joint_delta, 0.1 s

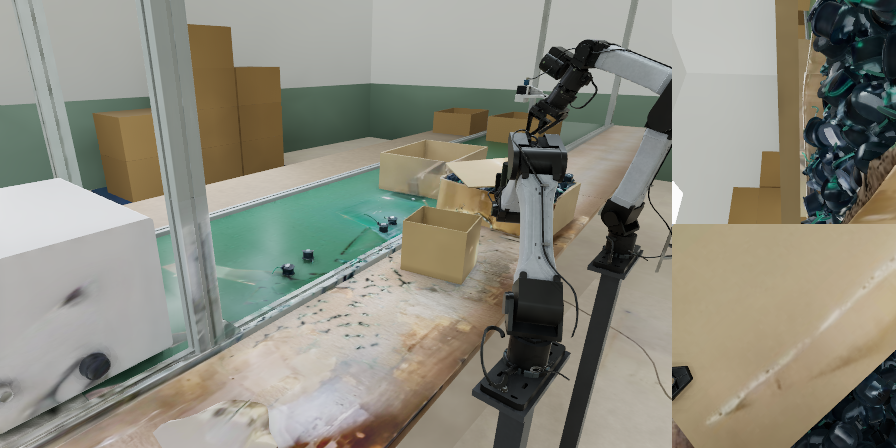R joints -13 77 98 -84 -7 -12, 278 -353 316, 47 2 -88, 2 -100 -1, 95. L joints -61 132 79 54 3 87, 299 -251 176, 44 -90 2, -4 -4 -100, 4. Camera -184 967 513, 65 -67 -36, -72 -69 0

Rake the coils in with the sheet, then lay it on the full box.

L500544496563522506496
